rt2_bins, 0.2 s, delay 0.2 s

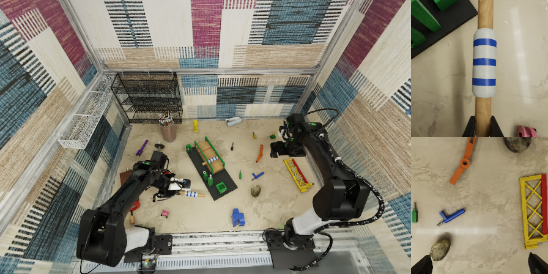R 327 -315 189, 20 0 -98, -1 -100 0, 94. L 193 182 110, -3 -48 -88, -99 14 -4, 14. Camera -111 61 889, 62 -2 -78, -3 -100 0

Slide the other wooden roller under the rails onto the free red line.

0 128 128 128 128 128 128 0 148 131 126 128 124 143 255
